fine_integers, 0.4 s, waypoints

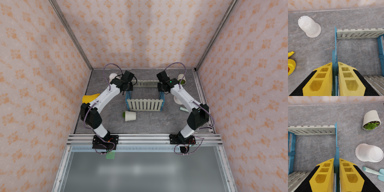R 369 -153 195, 52 -1 -85, -2 -100 1, 10. L 374 131 201, 54 0 -84, -1 -100 -1, 10. Camera -160 -4 985, 50 0 -87, 0 -100 -1
36904,-15335,19532,30134,-258,8496,956,37423,13124,20057,-30082,167,-8841,976

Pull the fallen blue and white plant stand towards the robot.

37007,-15471,19615,30118,-299,8629,4036,37645,13130,20135,-30103,114,-8871,3942
